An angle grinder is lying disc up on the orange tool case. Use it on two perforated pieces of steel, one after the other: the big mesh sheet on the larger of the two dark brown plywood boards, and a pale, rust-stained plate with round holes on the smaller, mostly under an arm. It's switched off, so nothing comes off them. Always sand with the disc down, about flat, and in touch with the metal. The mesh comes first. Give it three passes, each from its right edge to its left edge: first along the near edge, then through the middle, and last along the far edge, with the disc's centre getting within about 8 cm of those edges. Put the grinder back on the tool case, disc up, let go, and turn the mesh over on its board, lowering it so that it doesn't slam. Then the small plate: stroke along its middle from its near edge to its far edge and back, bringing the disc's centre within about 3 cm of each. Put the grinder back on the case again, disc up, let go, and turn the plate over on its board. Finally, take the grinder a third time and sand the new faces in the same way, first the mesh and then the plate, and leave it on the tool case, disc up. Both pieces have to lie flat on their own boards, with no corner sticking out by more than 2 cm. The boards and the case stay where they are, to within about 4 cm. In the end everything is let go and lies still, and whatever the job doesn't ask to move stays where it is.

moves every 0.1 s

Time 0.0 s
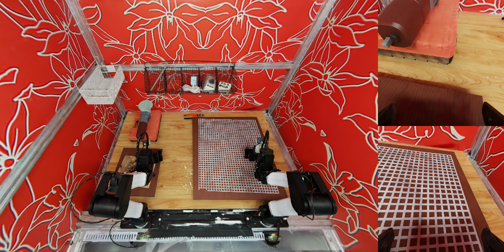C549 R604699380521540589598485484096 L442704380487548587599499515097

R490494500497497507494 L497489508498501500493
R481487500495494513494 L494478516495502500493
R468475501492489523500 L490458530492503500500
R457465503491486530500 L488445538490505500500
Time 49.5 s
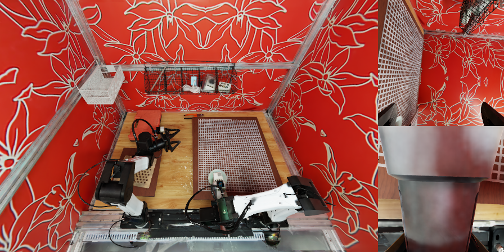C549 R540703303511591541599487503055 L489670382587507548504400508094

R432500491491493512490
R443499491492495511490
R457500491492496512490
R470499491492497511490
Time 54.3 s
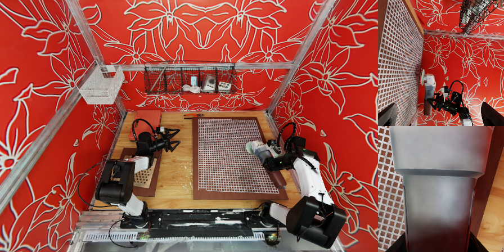C549 R609689347489593535598504520055 L489670382587507548504400508094

R518469550526488507490
R506470547526488507490
R501470547526488508490
R499472546526488509490
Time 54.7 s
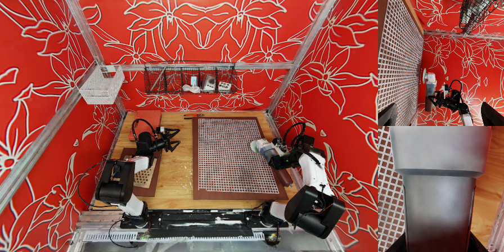C549 R616689349490593535597502523055 L489670382587507548504400508094

R501472545526489510490
R502473544525491509490
R501473543525491509490
R499472543525491509490
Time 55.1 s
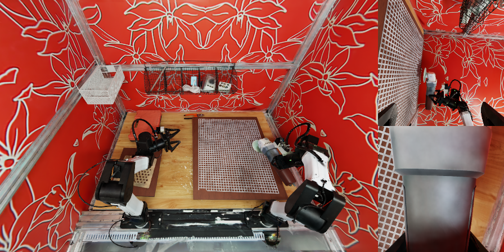C549 R620689350489593535597502524055 L489670382587507548504400508094

R498472543526491510490
R498472543525492510490
R496473542525492510490
R493473542525492510490
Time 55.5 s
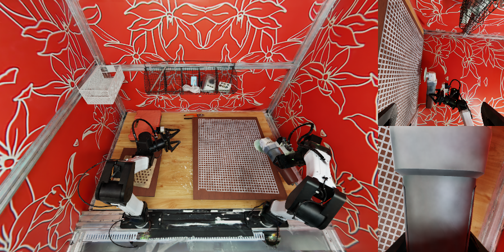C549 R622689351489593536597502525055 L489670382587507548504400508094

R491474540525492510490
R489474540525492510490
R489474540525493510490
R500500500500500500490
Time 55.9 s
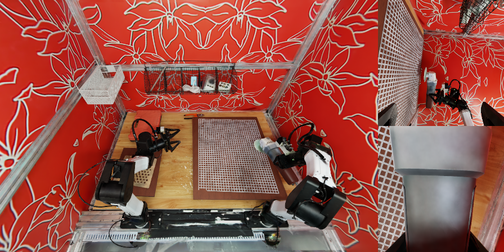C549 R622689351489593536597502525055 L489670382587507548504400508094

hold
R499499502
R495495511506498504490
R493492520511497505490
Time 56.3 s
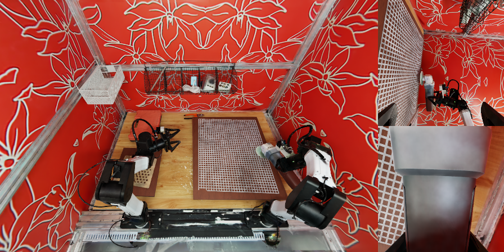C549 R624691345494597525597500523055 L489670382587507548504400508094

R493491524514497506490
R493491524514497506490
R493491524514497506490
R492491523513497506490
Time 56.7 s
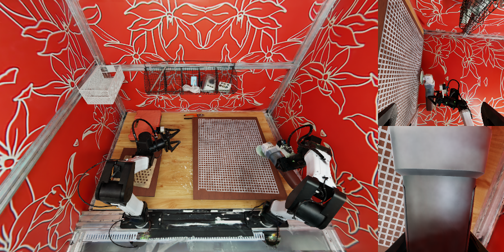C549 R625690346495596527597499523055 L489670382587507548504400508094

R491492520512497507490
R491493516510497507490
R490494512508498506490
R491496508506498506490
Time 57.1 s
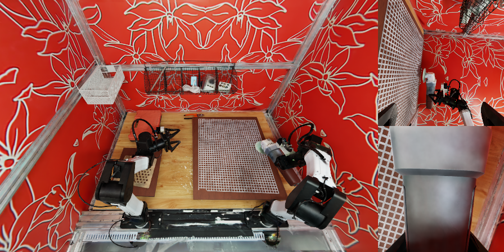C549 R624689350492594533597499525055 L489670382587507548504400508094

R493497506504499505490
R495498504502499503490
R497499502
hold
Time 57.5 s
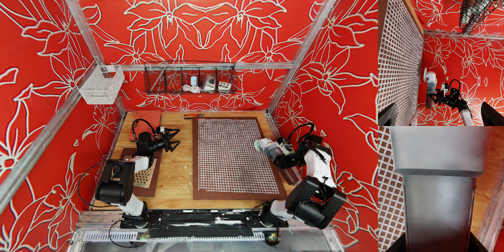C549 R622689351489593536597501526055 L489670382587507548504400508094

hold
hold
R504509503503500501490
R508519506506500501490
R510530507507499502490
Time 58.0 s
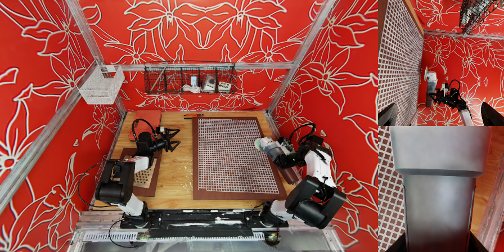C549 R624690352489591540597501525055 L489670382587507548504400508094

R510539505506498502490
R505539500502498502490
R500534496500498501490
R497525492497499501490
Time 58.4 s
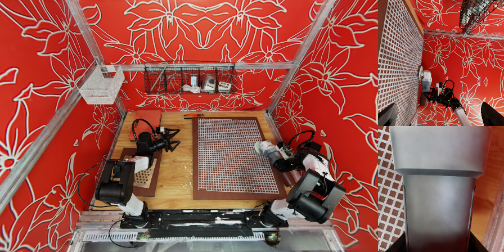C549 R626700352488591540597502525055 L489670382587507548504400508094

R497521487494499500490
R484517490495500499490
R471517492496501498490
R459515493497501497490
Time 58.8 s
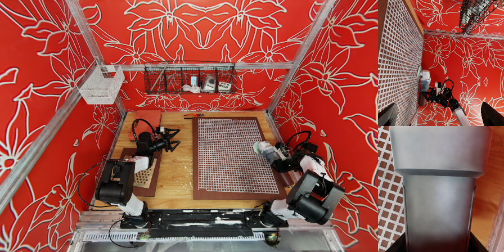C549 R625702353489590541597500525055 L489670382587507548504400508094

R449512493496501497490
R463512489495503498490
R470512490495507497490
R473512493496509495490
